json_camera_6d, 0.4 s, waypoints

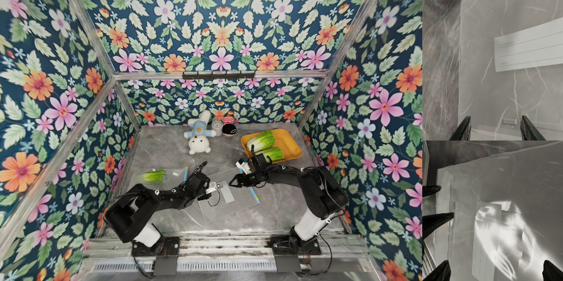R 131 230 903, -71 40 58, 68 16 72, 83. L -13 241 908, 43 4 90, 26 95 -16, 48. Camera 890, -1 -64 -77
{"right": {"position": [0.131, 0.230, 0.903], "rotation": [-0.200, -0.901, 0.385, 0.675, 0.159, 0.720], "gripper": 0.083}, "left": {"position": [-0.013, 0.241, 0.908], "rotation": [0.867, -0.302, -0.396, 0.257, 0.952, -0.163], "gripper": 0.048}}

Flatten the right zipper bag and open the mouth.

{"right": {"position": [0.141, 0.217, 0.883], "rotation": [-0.202, -0.886, 0.416, 0.694, 0.170, 0.699], "gripper": 0.048}, "left": {"position": [-0.019, 0.230, 0.890], "rotation": [0.901, -0.283, -0.327, 0.231, 0.954, -0.189], "gripper": 0.048}}
